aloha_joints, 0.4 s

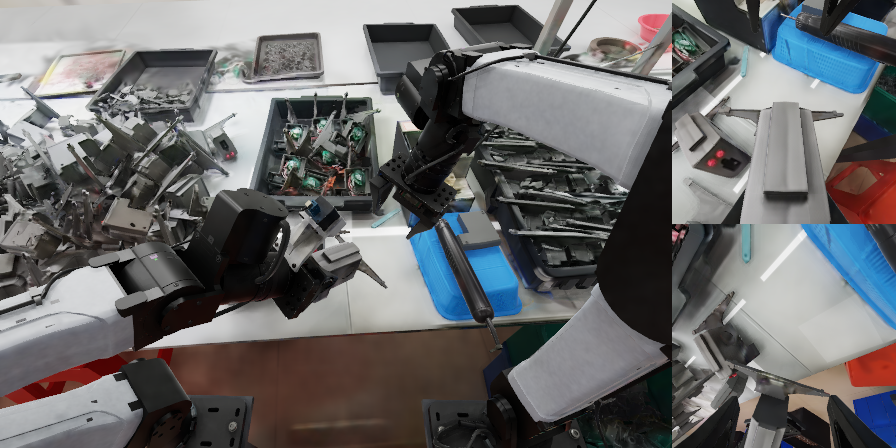R joints 19 93 77 -70 -15 58, 274 -89 151, -2 27 -96, -62 -76 -20, 65. L joints -44 51 27 -19 5 4, 191 26 128, 47 -57 -68, -77 -64 0, 40. Camera -73 -6 569, 63 2 -78, 2 -100 -1
[-0.767, 0.889, 0.463, -0.325, 0.084, 0.070, 0.42, 0.335, 1.630, 1.349, -1.215, -0.264, 1.006, 0.68]

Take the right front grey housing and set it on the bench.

[-0.774, 0.891, 0.467, -0.317, 0.070, 0.070, 0.00, 0.419, 1.648, 1.363, -1.234, -0.337, 1.287, 0.69]
